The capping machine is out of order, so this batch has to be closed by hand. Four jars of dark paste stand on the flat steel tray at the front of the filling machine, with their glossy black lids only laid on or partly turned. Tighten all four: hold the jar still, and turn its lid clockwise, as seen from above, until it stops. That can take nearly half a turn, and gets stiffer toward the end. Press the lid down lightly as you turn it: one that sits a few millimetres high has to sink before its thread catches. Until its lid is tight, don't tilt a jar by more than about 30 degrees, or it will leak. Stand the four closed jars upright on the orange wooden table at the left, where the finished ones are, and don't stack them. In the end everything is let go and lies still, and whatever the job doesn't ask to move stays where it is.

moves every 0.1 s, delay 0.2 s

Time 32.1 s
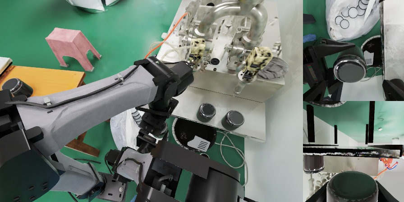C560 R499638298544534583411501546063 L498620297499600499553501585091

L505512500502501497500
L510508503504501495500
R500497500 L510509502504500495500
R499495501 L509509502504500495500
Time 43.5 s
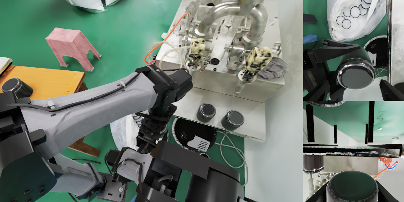C560 R498638298544534583411501546063 L498624295498600499554502584082

L501511501
L501509502
L501507501
L500505501
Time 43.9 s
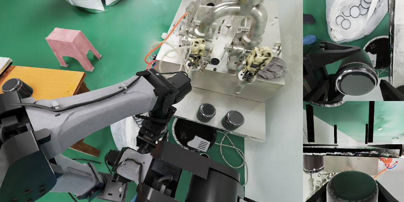C560 R498638298544534583411501546063 L498627295499600499554501584082

L500504501
L500504500
L500504500
L499503500
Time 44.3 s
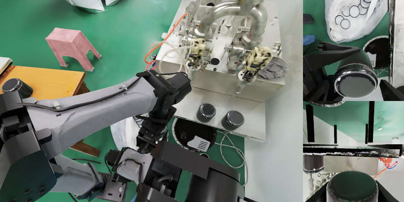C560 R498638298544534583411501546063 L498627295499600499554501584082

L500503500
L500502500
hold
hold
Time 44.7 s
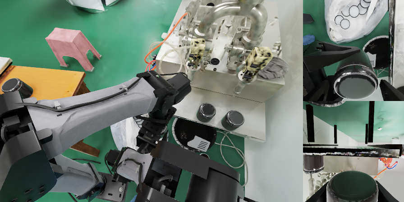C560 R498638298544534583411501546063 L498628295500600500554501584082

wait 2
L499501500500500501464
L499501500499500501464
L499501500499500501480
L499501500499500501484
L499501500499500501484
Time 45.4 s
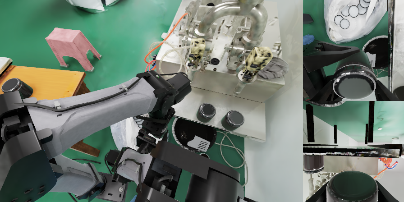C560 R498638298544534583411501546063 L498628295500600500554500584062

L499501500499500501484
L499502500499503501490
L499504500499506501490
L499504500500514501490
L499504500500520501490
L499504500500531501490
L499504500500540500490
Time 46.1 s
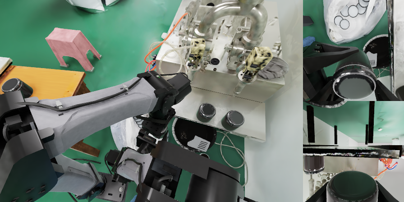C560 R498638298544534583411501546063 L498628295499600499559501581062

L499503500500547500490
R500498501 L499503500500550500490
R499498501 L499503501500551500490
R499498501 L499503501501552500490
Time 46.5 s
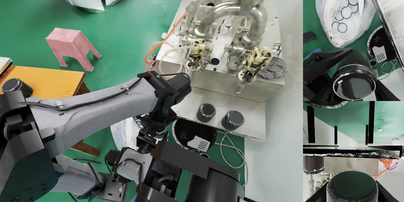C560 R499638298544535583411501546063 L498628295499600499583501555062

R499498501 L499503501501553500490
R499498501 L499503501501554500490
R499498501 L499503502501556500490
R499498501 L500503502502557500490
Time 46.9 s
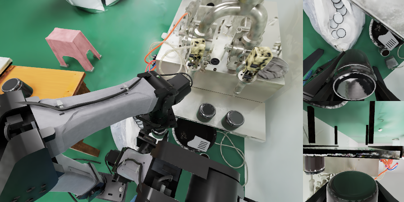C560 R499638298544535583411501547063 L498629295500600499599501514062

R499498501 L500502502502557500490
R499498501 L500502502502557500490
R499498501 L500500500500500500490
R498498500 L500500500500500500490
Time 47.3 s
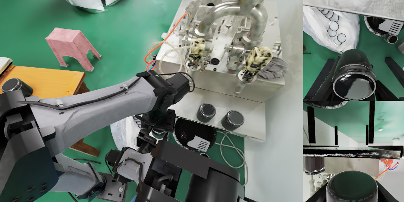C560 R499638298544535583412500547062 L498629295501600498597499477062

R498498500
R498498500
R498498500
R498498500501499499530
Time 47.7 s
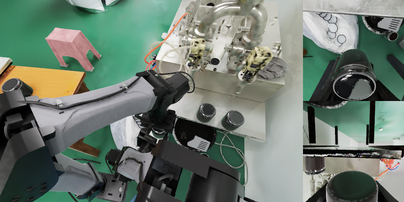C560 R499638298544535583412500547062 L498629296501600498596498472062

R498498500501499500530
R498502499499500501522
R501511497494502504500 L500498500
R502513496493503505500 L500497500
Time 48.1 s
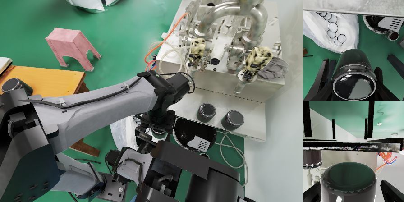C560 R498635299543527586410501544090 L498629295500600497596499473062

R502513496493503505500 L500497500
R502513496493503505500 L500497500
R502513496493503505500 L500497500
R501511497494503504500 L500486500
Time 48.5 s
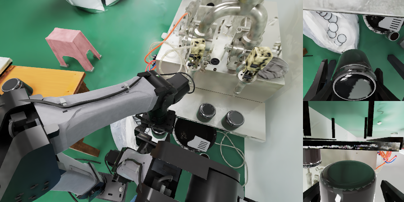C560 R498635299543527586410502544091 L498629295500600497596499473062

R501508498496502503500 L500474500
R501505499498502503500 L500460500
R502503499 L502446502502498498490
R501502499 L502445503503498497490
